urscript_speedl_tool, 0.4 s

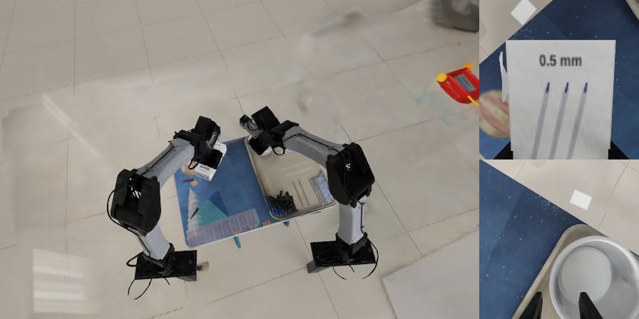R 44 837 553, -31 86 42, 70 -10 71, 34. L -132 838 477, 11 95 29, 92 1 -39, 61. Camera 933, -2 87 49, 100 2 0

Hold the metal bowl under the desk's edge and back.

speedl(in_tool([-0.001, 0.001, 0.002, 0.00, 0.00, 0.00]), a=5) # right
rq_move(166) # right
speedl(in_tool([0.000, 0.000, 0.000, 0.00, 0.01, 0.00]), a=5) # left
rq_move(133) # left
